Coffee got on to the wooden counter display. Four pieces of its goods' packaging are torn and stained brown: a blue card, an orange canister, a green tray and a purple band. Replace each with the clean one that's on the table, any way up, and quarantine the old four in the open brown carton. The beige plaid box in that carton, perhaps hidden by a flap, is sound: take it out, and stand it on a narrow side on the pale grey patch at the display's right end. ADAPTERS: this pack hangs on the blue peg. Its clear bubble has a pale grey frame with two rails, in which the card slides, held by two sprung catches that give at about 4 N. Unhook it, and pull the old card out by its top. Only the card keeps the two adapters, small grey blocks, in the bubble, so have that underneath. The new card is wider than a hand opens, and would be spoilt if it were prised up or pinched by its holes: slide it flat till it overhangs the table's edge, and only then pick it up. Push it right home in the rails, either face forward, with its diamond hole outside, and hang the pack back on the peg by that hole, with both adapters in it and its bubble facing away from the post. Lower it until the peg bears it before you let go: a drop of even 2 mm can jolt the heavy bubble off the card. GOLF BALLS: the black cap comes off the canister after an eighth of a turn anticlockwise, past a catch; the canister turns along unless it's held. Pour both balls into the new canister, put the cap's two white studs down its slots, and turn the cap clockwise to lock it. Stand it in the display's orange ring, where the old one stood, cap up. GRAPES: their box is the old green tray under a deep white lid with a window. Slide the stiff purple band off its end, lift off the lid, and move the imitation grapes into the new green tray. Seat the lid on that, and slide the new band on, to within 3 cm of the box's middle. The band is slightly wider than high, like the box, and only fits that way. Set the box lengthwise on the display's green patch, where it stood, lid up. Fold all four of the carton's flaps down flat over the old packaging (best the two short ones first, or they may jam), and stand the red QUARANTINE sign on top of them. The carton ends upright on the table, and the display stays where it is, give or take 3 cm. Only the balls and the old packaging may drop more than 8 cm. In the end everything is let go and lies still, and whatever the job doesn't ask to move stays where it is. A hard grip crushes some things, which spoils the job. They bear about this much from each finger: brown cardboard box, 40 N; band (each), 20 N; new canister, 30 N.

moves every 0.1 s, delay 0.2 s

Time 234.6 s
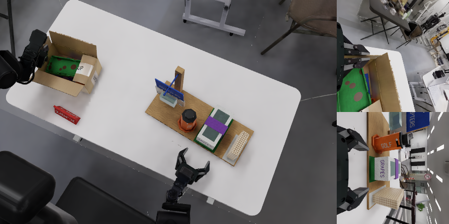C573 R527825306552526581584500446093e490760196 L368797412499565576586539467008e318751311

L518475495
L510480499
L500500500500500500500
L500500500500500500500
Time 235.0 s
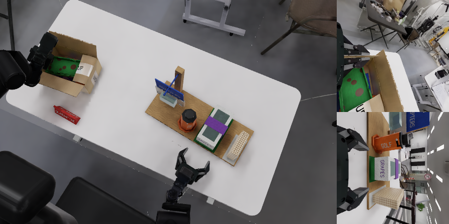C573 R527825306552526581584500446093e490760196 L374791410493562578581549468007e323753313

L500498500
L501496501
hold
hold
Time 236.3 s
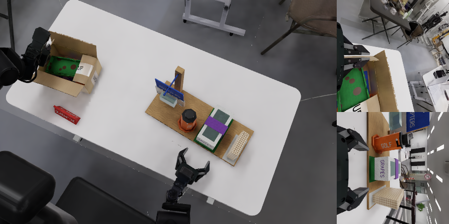C573 R527825306552526581584500446093e490760196 L373795411505570572589530465007e321752312

L502512498492499484500
L506511497492499484500
L510509495492499485500
L511508495492500484500
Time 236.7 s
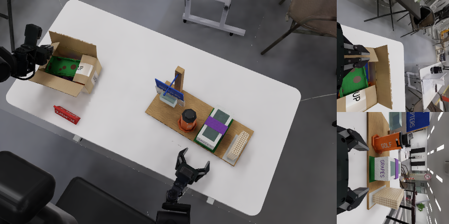C573 R527825306552526581584500446093e490760196 L375798411520574564593507463007e320753310

L510508496492500484500
L503511498491499485500
L501512499492499485500
L498507501496499491500
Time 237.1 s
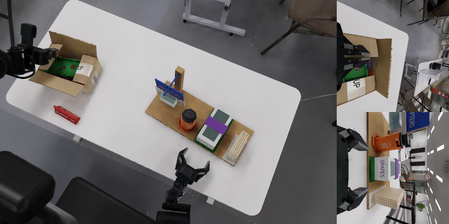C573 R527825306552526581584500446093e490760196 L380801408538574555591480463007e320754310

L498507500496499492500
L499507500494500489500
L497508501494500490500
L496506502495499491500
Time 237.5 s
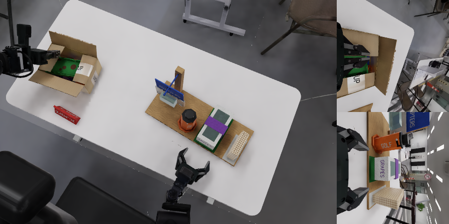C573 R527825306552526581584500446093e490760196 L381804408551571549586462466007e321754310

L497506502495499490500
L497507502495500490500
L497504501497500495500
L497502501
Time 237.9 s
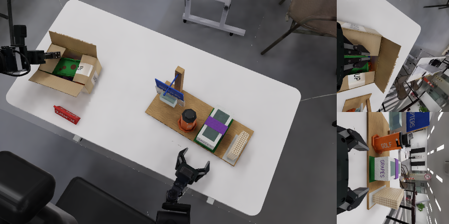C573 R527825306552526581584500446093e490760196 L380807408561566543579447469007e321753311

hold
hold
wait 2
L500489496504503502524
L501477492507506503524
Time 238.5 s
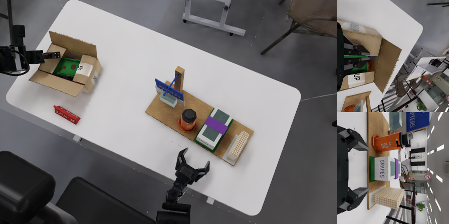C573 R527825306552526581584500446093e490760196 L380807409563565543578444470007e321752311

L501480488511508505516
L501490485513510507500
L502497480513511507500
L502497481513511507500
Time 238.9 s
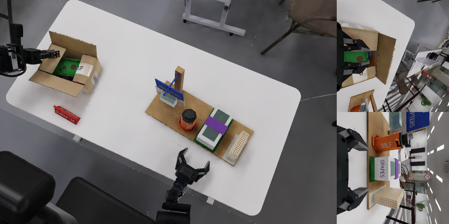C573 R527825306552526581584500446093e490760196 L380800405564562545577455454030e315751307

L502498480513511507500
L502497481513512507500
L503498480513512507500
L502497481513511507500
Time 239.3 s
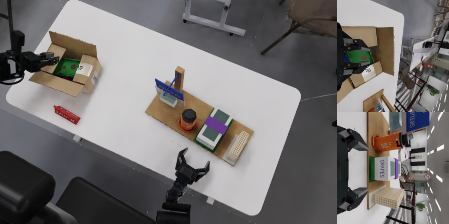C573 R527825306552526581584500446093e490760196 L381797399565559548572471437030e308749302

L503497480513511507500
L502496481513511507500
L502496481513511506500
L502496482513511506500
